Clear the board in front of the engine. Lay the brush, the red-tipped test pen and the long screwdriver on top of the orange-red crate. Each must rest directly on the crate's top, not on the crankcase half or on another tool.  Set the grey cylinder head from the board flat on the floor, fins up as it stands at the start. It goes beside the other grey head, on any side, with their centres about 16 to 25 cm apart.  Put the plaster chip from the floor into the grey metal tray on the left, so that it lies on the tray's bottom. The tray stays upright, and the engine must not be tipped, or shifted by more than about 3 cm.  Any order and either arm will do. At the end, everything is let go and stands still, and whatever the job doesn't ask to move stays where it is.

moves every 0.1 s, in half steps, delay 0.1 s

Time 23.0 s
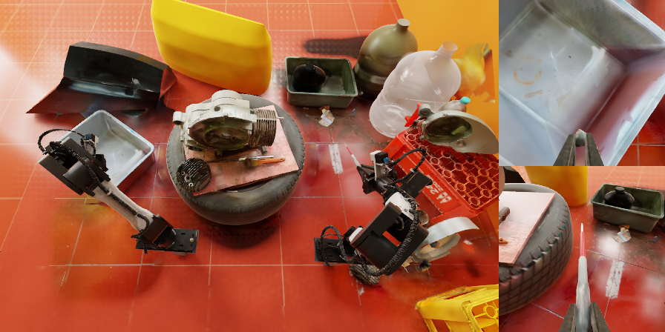C562 R606710359467541585594504535013 L351743384499585552600498506009

R613498502503558493490 L466572531480482500491
R615498501505560493490 L467576531484484501491
R619494503504560491490 L464576534486486503491
R623498502504562491490 L461574538491486506491
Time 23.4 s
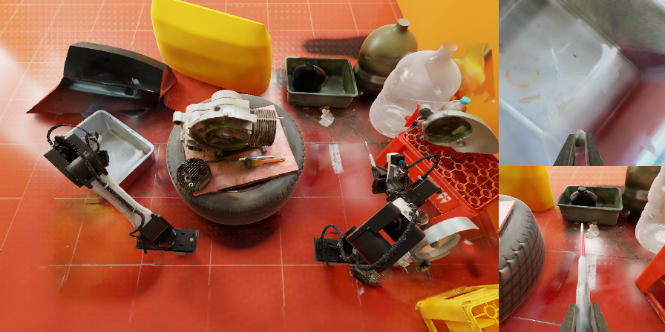C562 R618709359486540591599504514013 L348753390499588547599495510009

R625500501505562493490 L459572541493486507491
R626502499505564493490 L460572543493486507491
R630498498506566491490 L456570546494488509491
R632494496506566491490 L456572546496488511491
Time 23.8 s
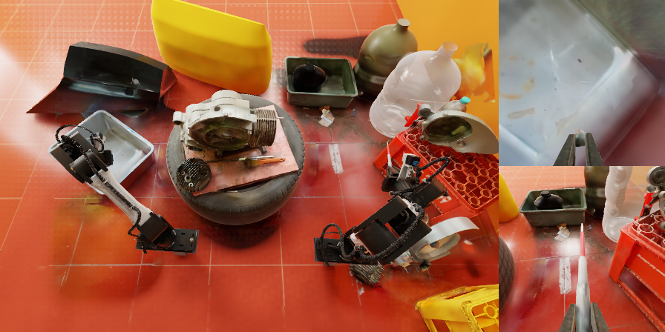C562 R632710359508540591599504489013 L345765397499590544599494514009

R633490494508568488490 L460574543496488509491
R637484493509570486490 L465580529496488509491
R641476492511570484490 L471584518496490509491
R646468493509572484490 L478574504496492509491
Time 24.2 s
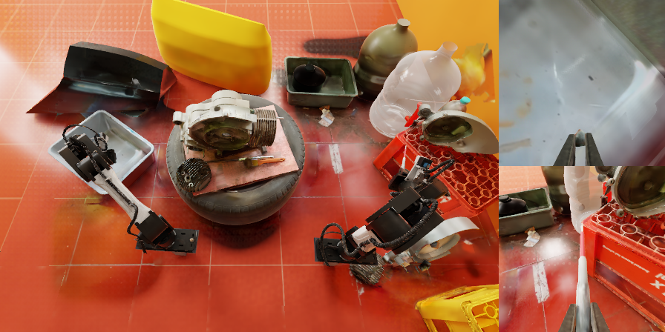C562 R646714358529542586594506465013 L342776403498590543598494516009

R647464493509572484490 L478562502496494511491
R645466491505572487490 L476536505498494511491
R640474488502572491490 L473516507500494512491
R634482485499572494490 L475506507500494512491
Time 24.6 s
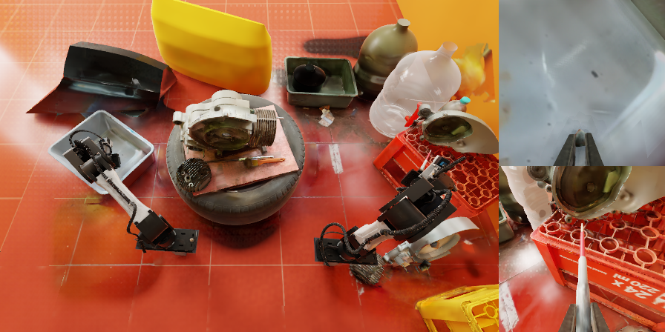C562 R665714358555543572578504438013 L343785403498591542598494517009

R627490485497572496490 L477506507498496513491
R620504480494572501490 L478506504498496511491
R615514475493574505490 L478506504498496511491
R613516471493574505490 L482508502498496509491
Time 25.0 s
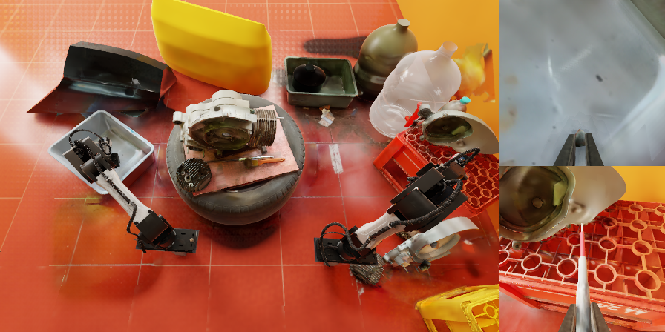C562 R682714358570546554559504419013 L341784404496590543598496518009

R610516470491574506490 L492510500497496507491
R600524470491570504490 L498508498
R586528470491564504490
R562530471492554502490
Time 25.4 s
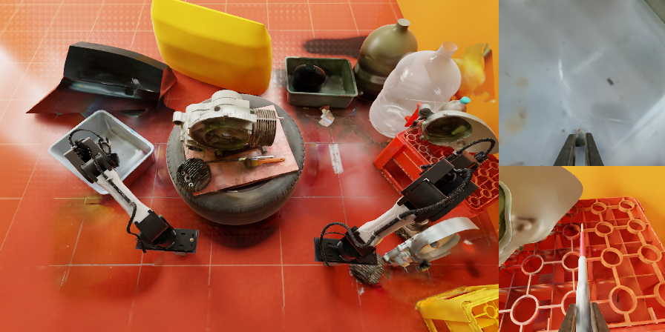C562 R697716357579552532536502407013 L339785404493591542598499520009

R540534474493540497490
R524534479497530495490
R517532484498524492490
R518526490498520490490
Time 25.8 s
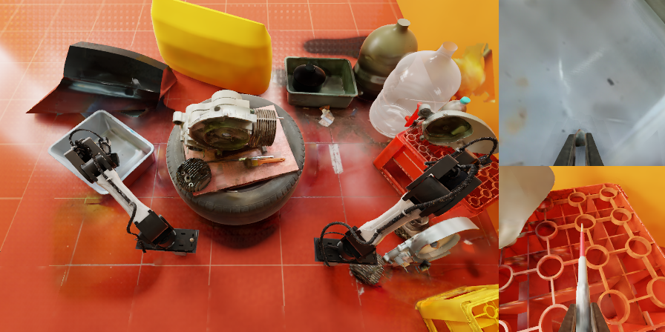C562 R700722355579556523527501404013 L339785404493591542598499520009

R519516492499518486490
R519510494501516485490
R519506494503516483490
R517510494503516483490
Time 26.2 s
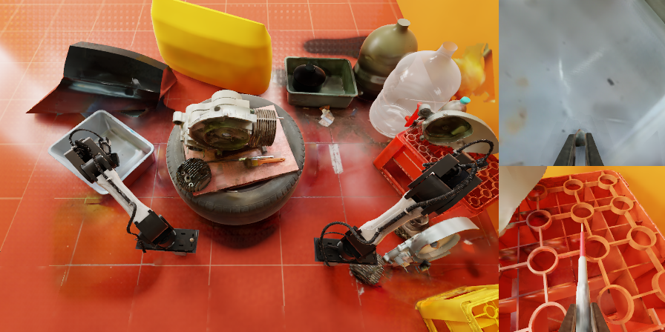C562 R700726355579558521526500403013 L339785404492591541598499520009

R517516493501516485490
R515514491501516485490
R510512490500516488490
R508510488500516490490 L502502498
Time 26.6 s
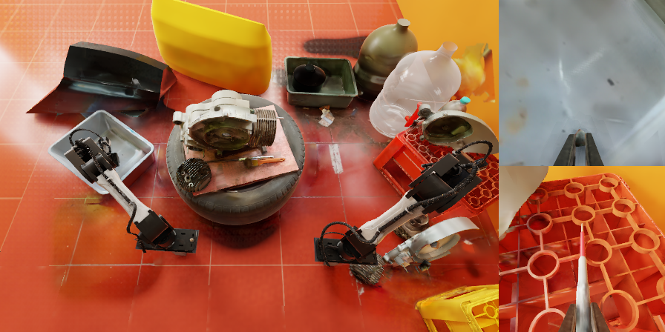C562 R701726355580556522526501403013 L339785404492591542598499520009

R508510488498516490490 L502502498
R508510488498516490490 L505504493
R508510488498516490490 L504504491
R508510488498514490490 L504504491
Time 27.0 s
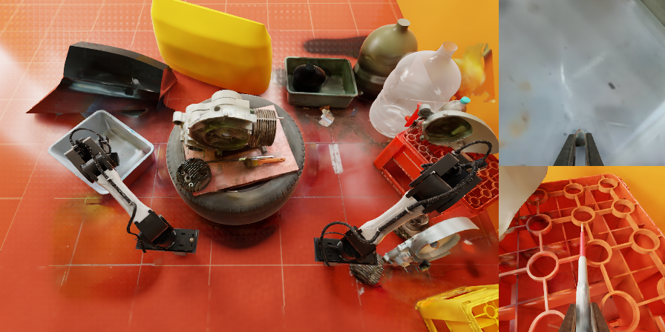C562 R701726356581555521525501403013 L339785404491590542598501520009

R505506487498512492490 L505502493
R503504485497510496490 L505502493
R501504485498508498490 L505502493
R500504490 L505502493
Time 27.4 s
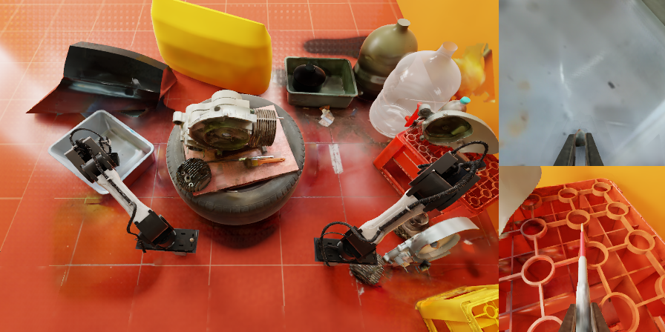C562 R702727355584552517520500402013 L339785404491590542598501520009

R499504494 L505504495
R500504498 L505502495
R498504500 L505502495
R498504500 L505502495
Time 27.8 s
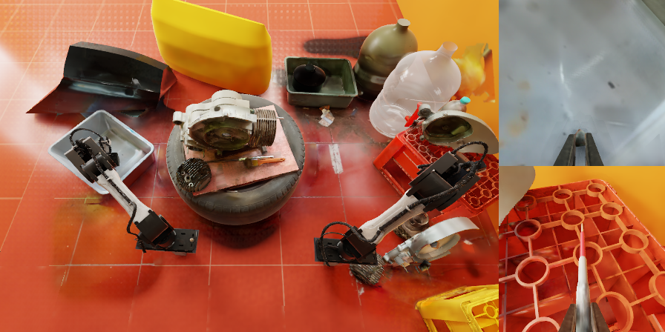C562 R702727354585551516518500402013 L339785404491590542598501520009

R498504500 L505502497
R498504500 L505502497
R498504500 L504502499
R498504500 L504502499
R498504500 L504502499
R498504500 L504502499
R498504500 L504502499
L504502497
R498504500
R498504500 L504502497
R498504500498498502515 L504502499500502498516
R498504500498498502515 L504502499500502498516
R498504500498498502513 L502500500500500498513
R498504502 L492494510
R498504502 L490492510505500503500
